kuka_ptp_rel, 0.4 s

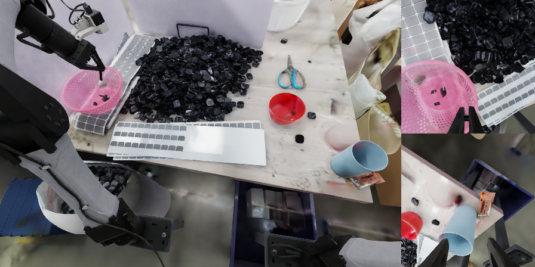R joints -47 101 92 -81 -12 14, 247 -442 157, 16 16 -97, -87 -45 -21, 49. L joints 27 123 131 -88 17 52, 412 381 202, 26 -19 -95, -46 -88 5, 7. Camera 56 5 553, 43 13 -90, 13 -99 -8

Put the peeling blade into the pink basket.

R: PTP_REL {A1 0.65, A2 8.51, A3 0.39, A4 -1.48, A5 0.24, A6 -0.25}
R: GRIP(50.1)
L: PTP_REL {A1 1.89, A2 4.37, A3 6.32, A4 2.43, A5 -6.00, A6 -6.05}
L: GRIP(2.2)
